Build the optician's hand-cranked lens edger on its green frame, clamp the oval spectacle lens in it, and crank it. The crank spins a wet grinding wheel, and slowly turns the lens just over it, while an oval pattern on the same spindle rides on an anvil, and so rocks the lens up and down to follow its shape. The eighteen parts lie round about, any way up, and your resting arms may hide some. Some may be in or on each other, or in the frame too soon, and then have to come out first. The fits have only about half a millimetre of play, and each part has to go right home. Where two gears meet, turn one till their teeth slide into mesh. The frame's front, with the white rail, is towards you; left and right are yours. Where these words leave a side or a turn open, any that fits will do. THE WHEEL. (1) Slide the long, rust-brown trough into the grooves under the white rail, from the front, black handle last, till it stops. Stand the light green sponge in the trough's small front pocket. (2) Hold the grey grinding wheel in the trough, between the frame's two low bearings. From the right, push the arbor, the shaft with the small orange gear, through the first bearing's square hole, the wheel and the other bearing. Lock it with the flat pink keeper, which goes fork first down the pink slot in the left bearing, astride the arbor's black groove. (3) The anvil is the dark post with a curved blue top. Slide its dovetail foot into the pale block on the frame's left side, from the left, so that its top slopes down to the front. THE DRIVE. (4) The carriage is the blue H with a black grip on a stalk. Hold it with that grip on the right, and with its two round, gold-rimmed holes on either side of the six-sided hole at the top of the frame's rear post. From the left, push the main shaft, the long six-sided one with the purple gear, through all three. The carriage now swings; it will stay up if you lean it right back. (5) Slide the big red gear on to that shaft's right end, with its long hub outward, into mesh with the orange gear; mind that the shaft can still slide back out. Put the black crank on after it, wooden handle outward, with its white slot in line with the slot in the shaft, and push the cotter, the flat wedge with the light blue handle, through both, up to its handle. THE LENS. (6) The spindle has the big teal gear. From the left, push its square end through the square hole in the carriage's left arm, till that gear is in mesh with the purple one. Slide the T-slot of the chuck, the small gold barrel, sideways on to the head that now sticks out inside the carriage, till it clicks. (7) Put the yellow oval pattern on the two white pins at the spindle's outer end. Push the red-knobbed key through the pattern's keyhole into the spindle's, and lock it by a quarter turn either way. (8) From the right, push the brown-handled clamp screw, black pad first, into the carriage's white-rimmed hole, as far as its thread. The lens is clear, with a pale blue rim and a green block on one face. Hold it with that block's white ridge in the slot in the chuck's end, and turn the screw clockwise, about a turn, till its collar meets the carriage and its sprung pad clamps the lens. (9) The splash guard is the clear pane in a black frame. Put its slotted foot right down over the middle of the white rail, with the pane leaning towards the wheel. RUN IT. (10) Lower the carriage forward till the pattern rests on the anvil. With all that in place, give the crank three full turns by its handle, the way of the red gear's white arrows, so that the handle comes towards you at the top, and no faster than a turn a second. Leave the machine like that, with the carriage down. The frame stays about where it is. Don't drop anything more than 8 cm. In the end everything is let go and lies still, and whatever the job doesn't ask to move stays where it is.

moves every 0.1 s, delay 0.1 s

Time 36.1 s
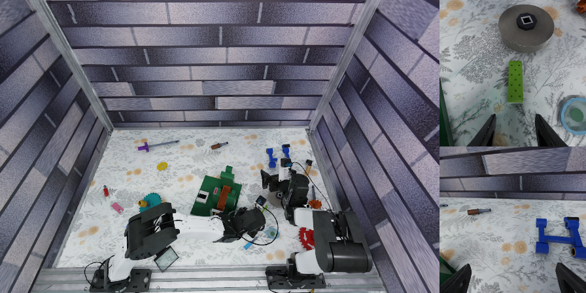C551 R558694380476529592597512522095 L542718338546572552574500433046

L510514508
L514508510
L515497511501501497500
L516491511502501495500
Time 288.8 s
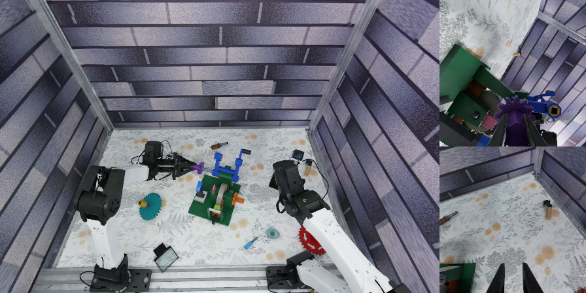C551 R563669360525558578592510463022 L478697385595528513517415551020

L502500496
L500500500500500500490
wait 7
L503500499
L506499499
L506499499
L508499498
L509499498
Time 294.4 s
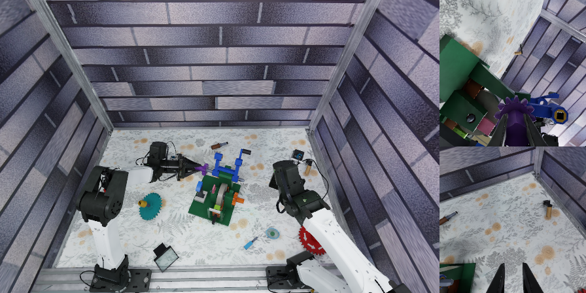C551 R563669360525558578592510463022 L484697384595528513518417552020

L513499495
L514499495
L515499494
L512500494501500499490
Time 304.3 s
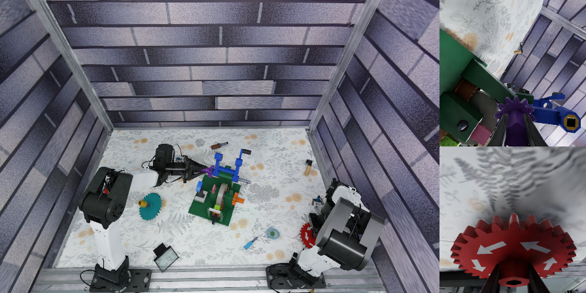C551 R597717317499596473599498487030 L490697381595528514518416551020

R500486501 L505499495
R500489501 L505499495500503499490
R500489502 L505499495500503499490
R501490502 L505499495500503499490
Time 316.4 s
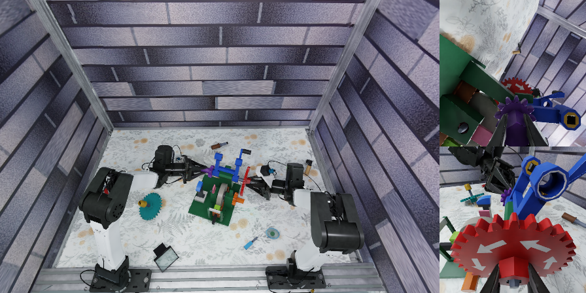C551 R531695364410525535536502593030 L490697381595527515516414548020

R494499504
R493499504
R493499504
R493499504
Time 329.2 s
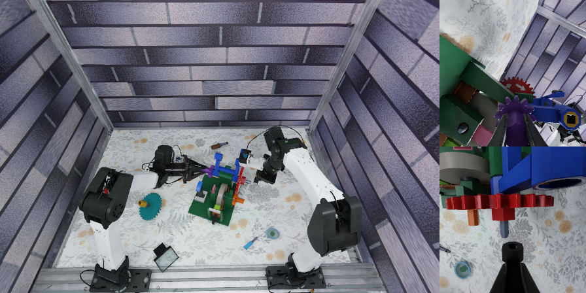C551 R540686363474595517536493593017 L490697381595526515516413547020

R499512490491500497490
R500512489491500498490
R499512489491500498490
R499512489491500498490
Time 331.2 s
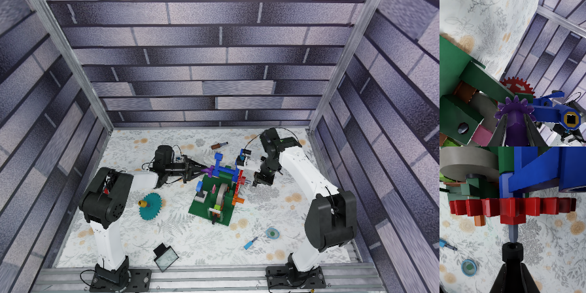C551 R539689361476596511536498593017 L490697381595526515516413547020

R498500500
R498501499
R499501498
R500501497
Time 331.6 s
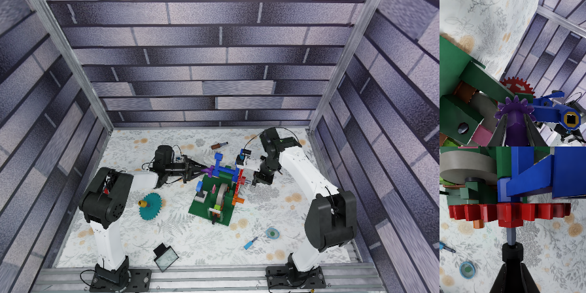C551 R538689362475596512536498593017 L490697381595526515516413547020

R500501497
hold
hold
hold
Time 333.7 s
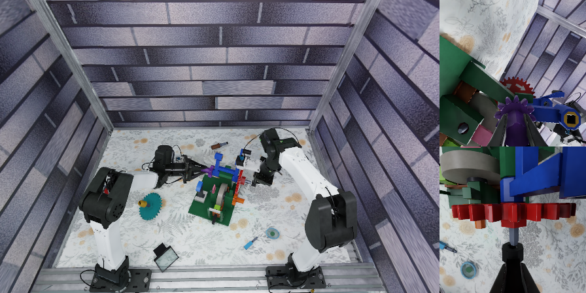C551 R538689361475596511535498593017 L490697381595526515516413547020

R501499502
hold
R501502501
R501502500
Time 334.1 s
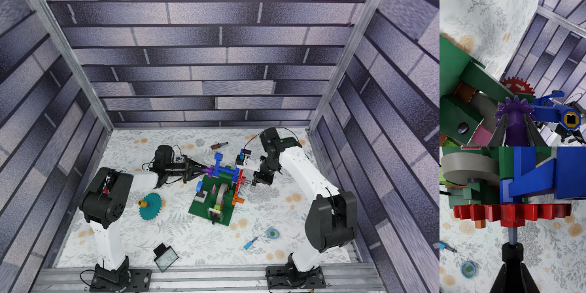C551 R538688361475596512535498593017 L490697381595526515516413547020

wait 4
R500502500
R500503501
R500503501
R500503501
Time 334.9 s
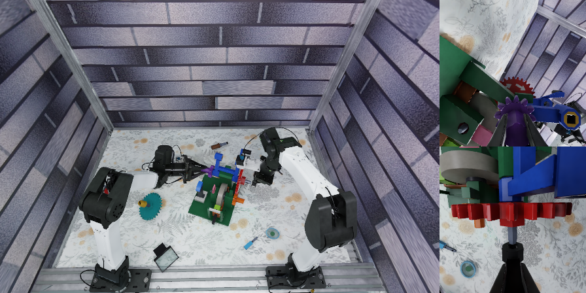C551 R539689362475596511536498593017 L490697381595526515516413547020

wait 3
R499501500
R498501500
R498501501
R498501501
R498501501
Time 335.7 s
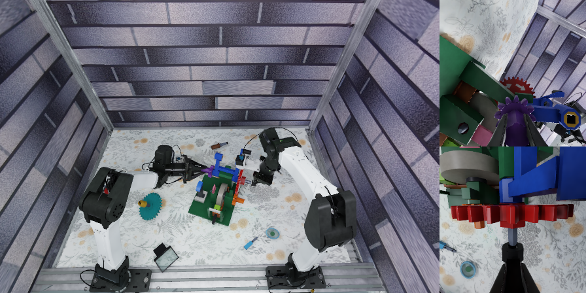C551 R538689362475596511535498594017 L490697381595526515516413547020

R498501501
R498500501
R498500502
R498500502
R499500502
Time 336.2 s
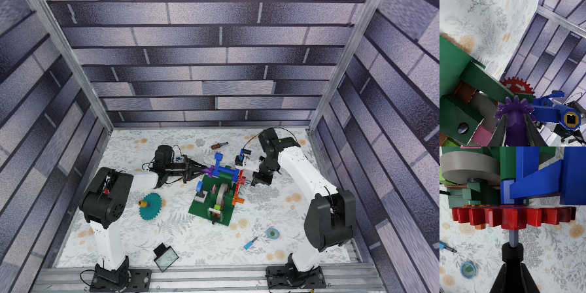C551 R538689361475596511535498594017 L490697381595526515516413547020

R499499502
R499498502
R498498502
R498498502
R498498502
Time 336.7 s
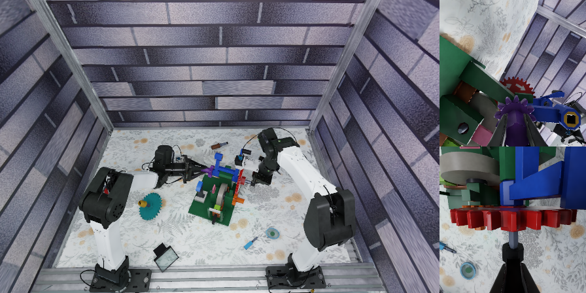C551 R537690362476596511535498594017 L490697381595526515516413547020

R498498502
R499498502
R499498502501499501490
R499499501
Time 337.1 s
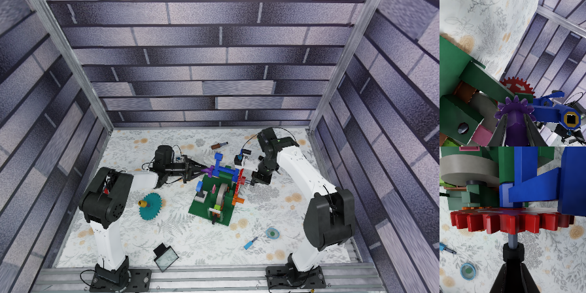C551 R537689362475596511535498594017 L490697381595526515516413547020

hold
R498500501
R496500501
R497500501
R497500500
R498500500
hold
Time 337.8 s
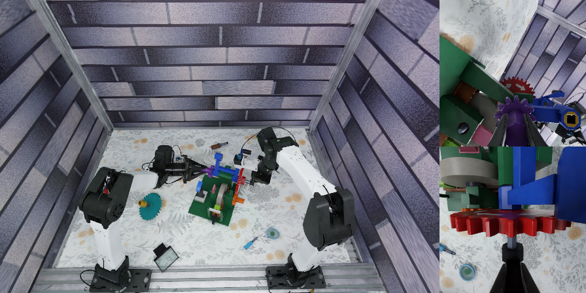C551 R536689362475596512535497594017 L490697381595526515516413547020

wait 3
R496500501
R494499502500501501490
R492499503
R492500503
R492500503
R492500503
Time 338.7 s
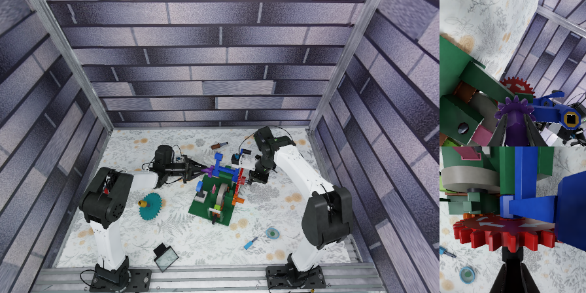C551 R534689363475596512534497594017 L490697381595526515516413547020

R492500503
R493500503
R493499503
R492499503501500501490
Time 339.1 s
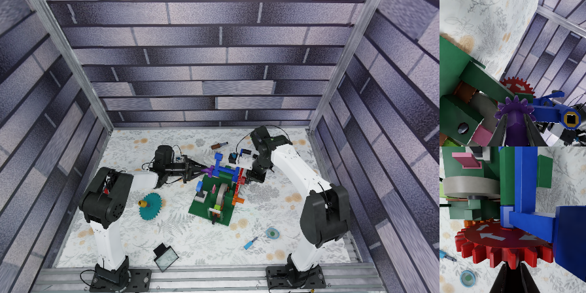C551 R531689364475596512535498594017 L490697381595526515516413547020

R492499503
R490498504502499503490
R489497505502499504490
R489497505502499504490
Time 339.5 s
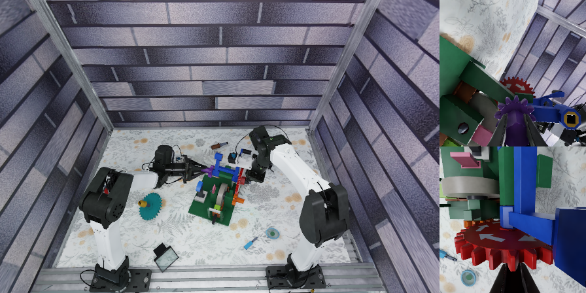C551 R531689364476596512535498594017 L490697381595526515516413547020

R489497505502499504490
R489497505502499504490
R489497505502499504490
R489497505503499504490
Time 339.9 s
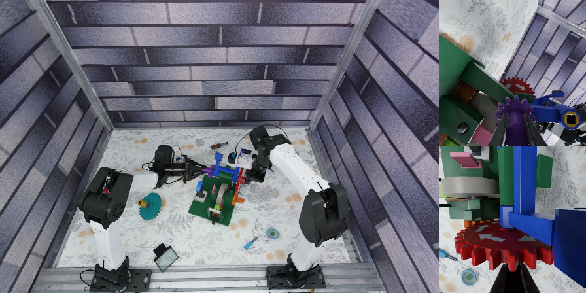C551 R531689364476596511535498594017 L490697381595526515516413547020

R489497505503499504490
R489497505503498504490
R490497504503498504490
R494499503501499502490
R499500501500500500490
R500500501
R502501501500501500490
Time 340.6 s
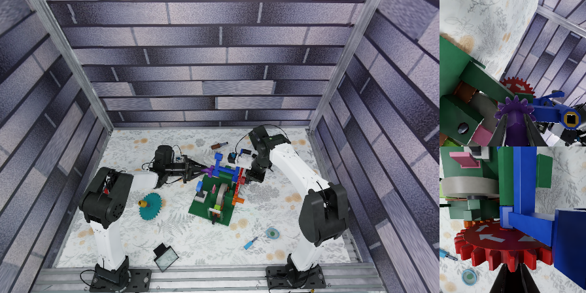C551 R531689364476597511535498594017 L490697381595526515516413547020

R501501501500501500522
R501501501500501500522
R502501501500501500518
R505501498
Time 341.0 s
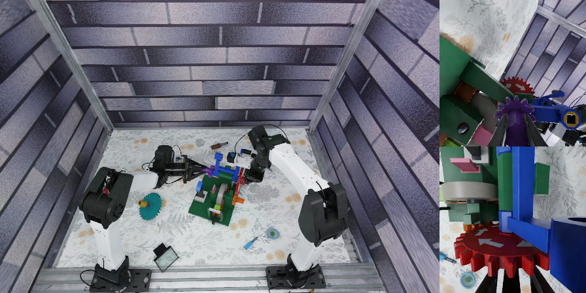C551 R530689365474596513535497594037 L490697381595526515516413547020

R507502496498501498500
R507502496498501498500
R507502496498501498500
R506502496498501498500
R505502496498501498500
R505501497
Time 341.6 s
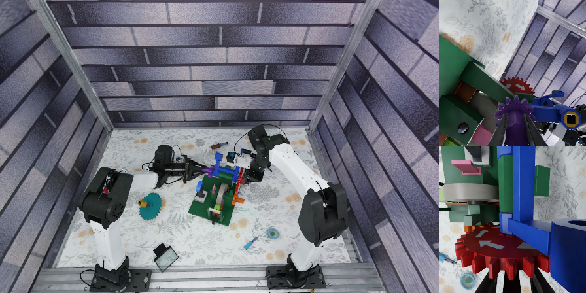C551 R530689364475596512535498594037 L490697381595526515516413547020

R509490491496501497500
R513479486494502497500
R513464482494516497500
R512456478493529497500
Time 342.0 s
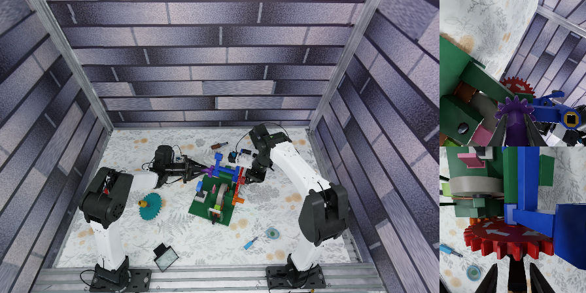C551 R532684363477597509538501592037 L490697381595526515516413547020

R507455469494548498500
R503454464496562500500
R497479459497568502500
R494505459497570504500
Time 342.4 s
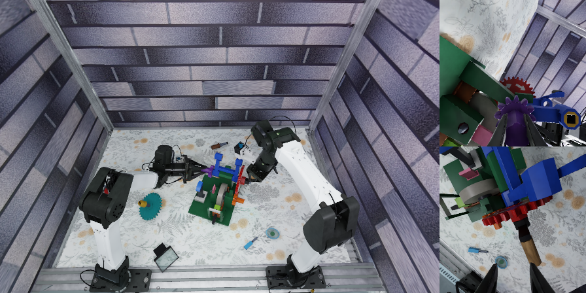C551 R533672354484598514577504563037 L490697381595526515516413547020

R497535457494571503500
R496548459493572503500
R493550462494572503500
R492548463496572504500
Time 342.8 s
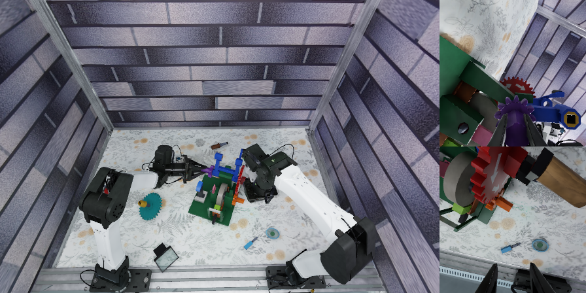C551 R533687336495600507600505504037 L490697381595526515516413547020

R492546465497568504500
R492546467498564503500
R492542472499554502500
R492539476499546502500
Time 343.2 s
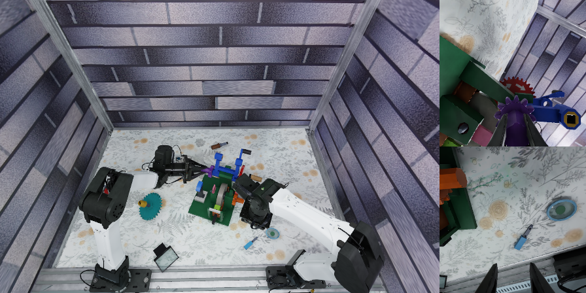C551 R533703321500600500585499448037 L490697381595526515516413547020

R494533482500537502500
R495528485501530502500
R497521487501520501500
R499517488501513500500
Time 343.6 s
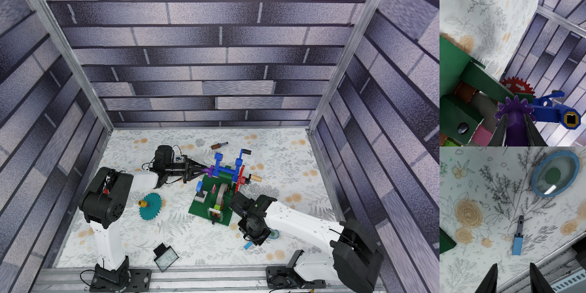C551 R533713314502600497565496424037 L490697381595526515516413547020

R499510493501507500500
R500505497501504501500
R499502500
hold
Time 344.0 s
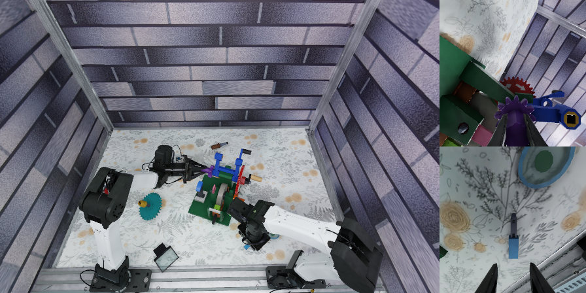C551 R532715313502600496561496421037 L490697381595526515516413547020

R501502499
R502502499
R502501499
hold
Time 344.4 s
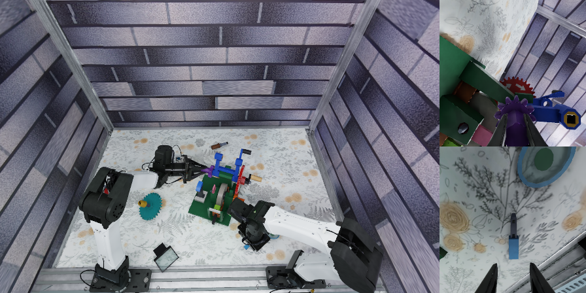C551 R533716313501600496560496420037 L490697381595526515516413547020

hold
hold
hold
hold
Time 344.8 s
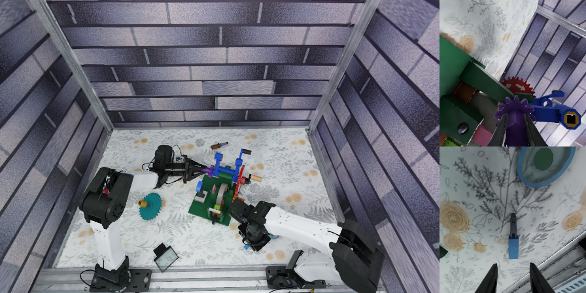C551 R533716313501600497560497420037 L490697381595526515516413547020

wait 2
R497506503500499503500
R494512505498498507500
R495517505498499507500
R496518505498500507500
R495513504498499505500
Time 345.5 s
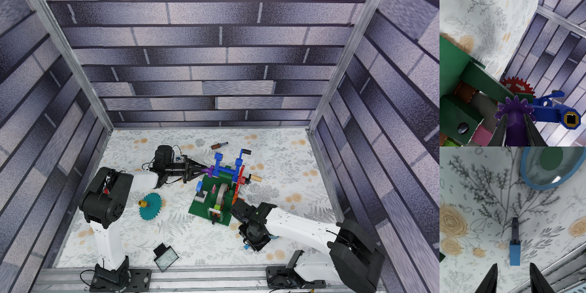C551 R533720313497600497560499420037 L490697381595526515516413547020

R494512503498499504500
R494510502498499503500
R496512500
R497510499
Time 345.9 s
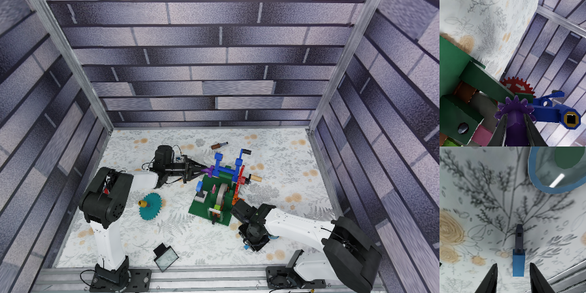C551 R532723314495600496560500420037 L490697381595526515516413547020

R498509498
R499508497497500500500
R501509496497500499500
R501508496497500499500
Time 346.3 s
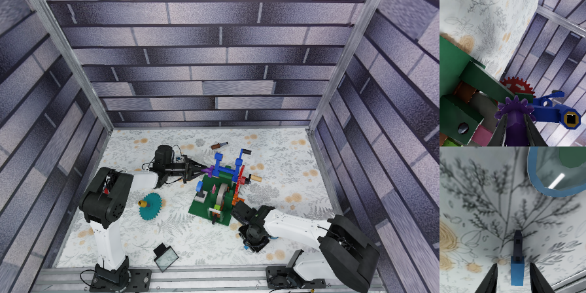C551 R532725313496600496560499420037 L490697381595526515516413547020

R500506497
R499504498
R498503499
R499502498
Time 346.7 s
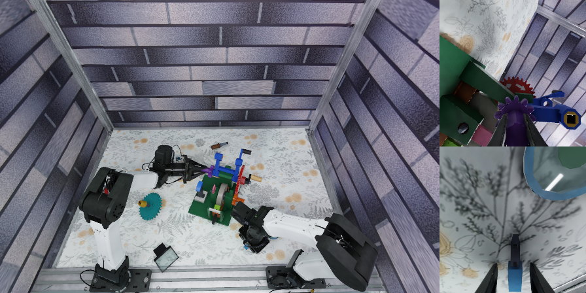C551 R533726313496600495560499420037 L490697381595526515516413547020

R499502498
R499502498
hold
hold
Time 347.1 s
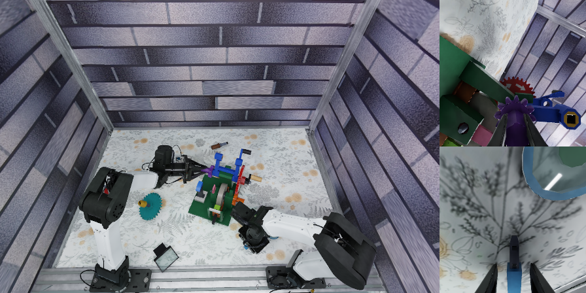C551 R533727313496600494560497420037 L490697381595526515516413547020

hold
hold
R499500500499500501463
R500500500499500500463
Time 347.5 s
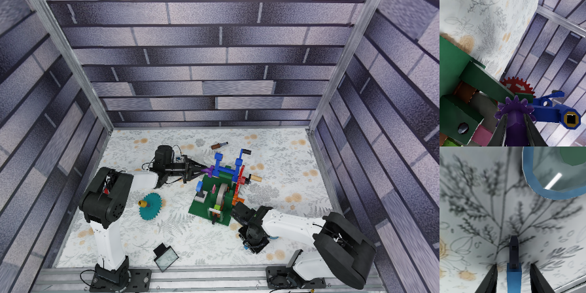C551 R533727312496600493560497420017 L490697381595526515516413547020

R500500501500500500484
R499500501500500500488
R500500501500500500488
R500500501500500500488
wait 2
R503491498499500499490
R507483494497500497490
R506476495498500497490
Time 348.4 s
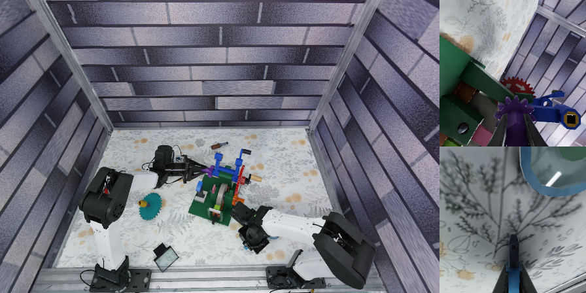C551 R533726312497600492560495420013 L490697381595526515516413547020

R503471498
R500474501501500500490
R500478502502500501490
R502485501
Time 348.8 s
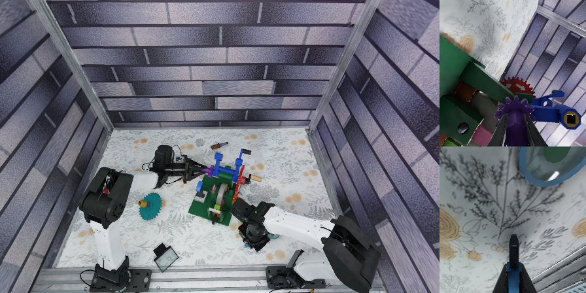C551 R532720313496600492560496420013 L490697381595526515516413547020

R502489500
R502492500
R501493500
R501493501
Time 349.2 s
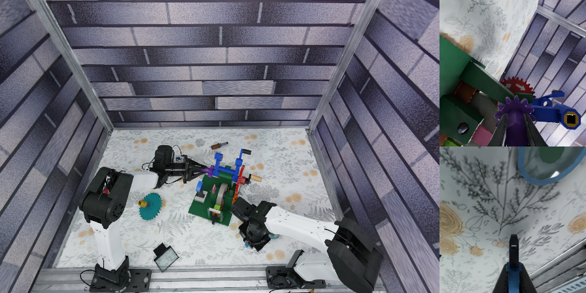C551 R532719312496600492560496420013 L490697381595526515516413547020

R501493501
R501494501
R501496501
R501498500
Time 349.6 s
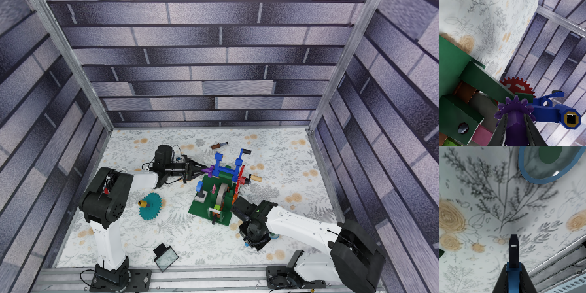C551 R532717312495600493560497420013 L490697381595526515516413547020

hold
hold
hold
hold
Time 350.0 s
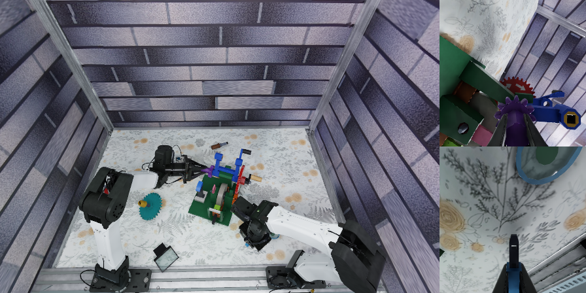C551 R533717312496600493560497420013 L490697381595526515516413547020

R505488499499500498490
R510475496497499496490
R518467514498490497490
R526467531500481497490
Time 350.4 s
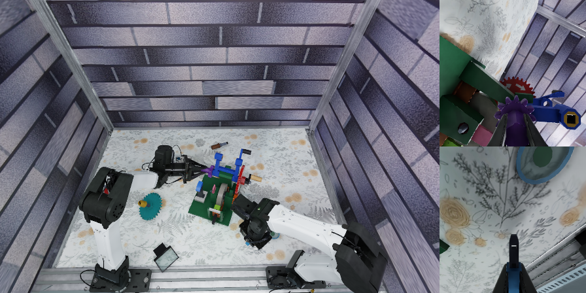C551 R533710314496600493561497421013 L490697381595526515516413547020

R534473544500479496490
R535478547499477496490
R534481547498478496490
R533481547498479496490
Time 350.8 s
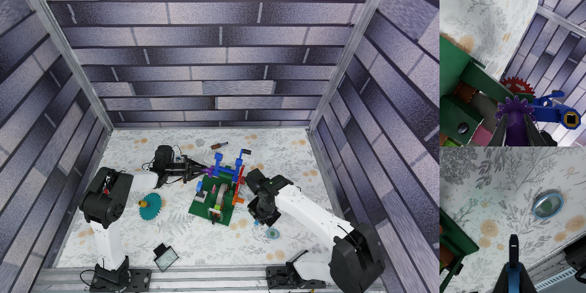C551 R543700332498600496570499428013 L490697381595526515516413547020

R532480547498479497490
R531480547498480497490
R531481549498481497490
R531482551499481497490
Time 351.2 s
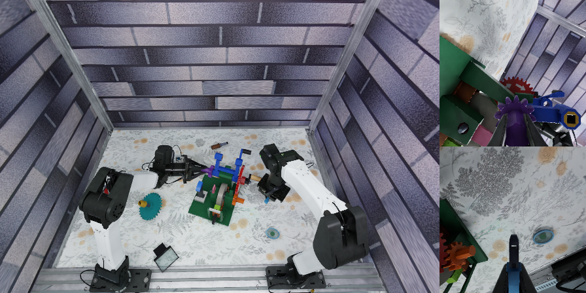C551 R553692350501600498579498438013 L490697381595526515516413547020

R530489556501482498490
R530497560502483498490
R524523554504489499490
R518546549506493499490
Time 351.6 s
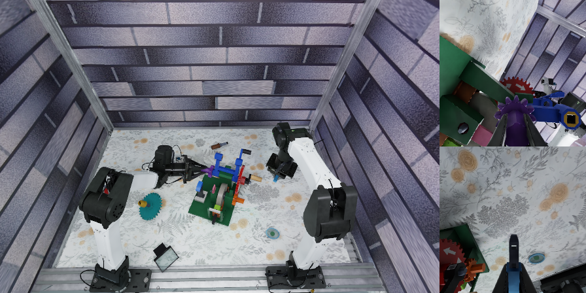C551 R562688370503600503586499448013 L490697381595526515516413547020

R509564530504496500490
R503571521503497500490
R500568513502498501490
R499562510502499501490
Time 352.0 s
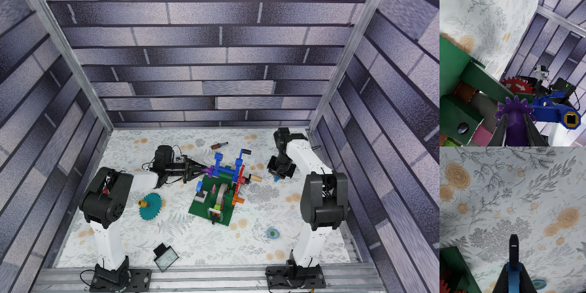C551 R565707374504600502587498451013 L490697381595526515516413547020

R499553508
R499548506501499501490
R499540504
R499535503500499501490
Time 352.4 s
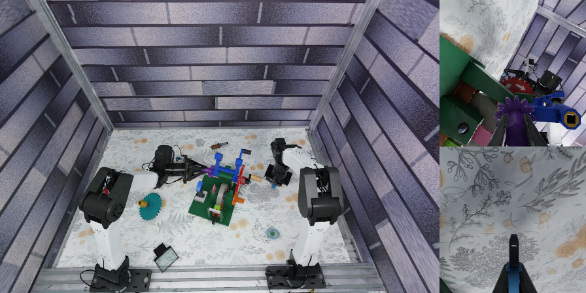C551 R565719374504600501587497451013 L490697381595526515516413547020

R499529499499500501490
R499525497
R499521497
R499517497
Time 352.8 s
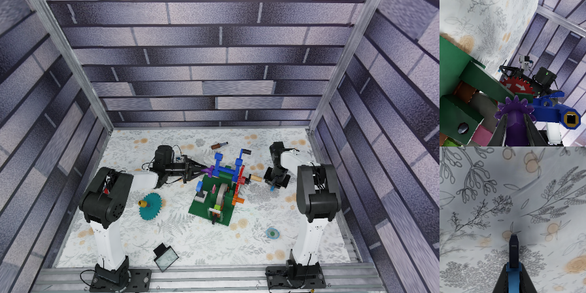C551 R565724374504600502587497451013 L490697381595526515516413547020

R499514498
R499514497
R499514496
R499514496
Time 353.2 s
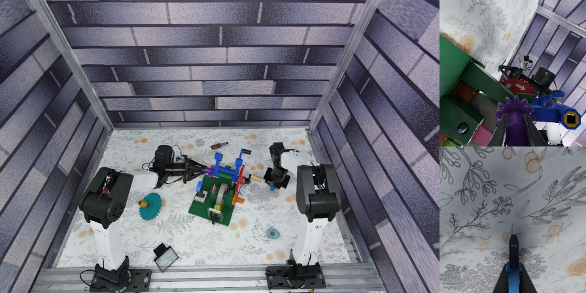C551 R565724374504600502587498451013 L490697381595526515516413547020

R499512496497500501490
R499507498
R499502500
hold
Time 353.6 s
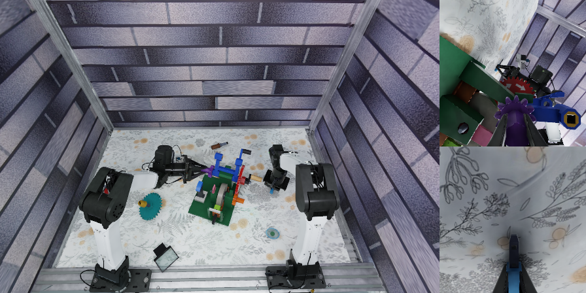C551 R565727373504600500587497451013 L490697381595526515516413547020

hold
R499501501500500501516
R499501501500500501516
R499501501500500501514
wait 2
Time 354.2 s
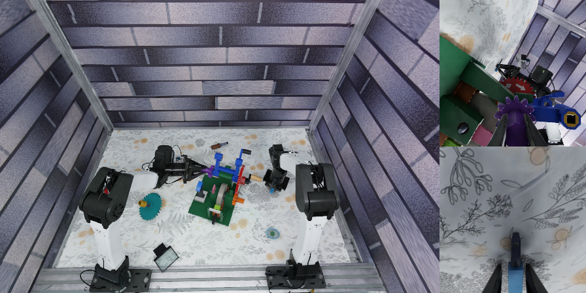C551 R564727373503600501587498451028 L490697381595526515516413547020

hold
R500489497
R500477496498500500500
R499466503507502500512
R497455511518504500512
R496448516534508501507
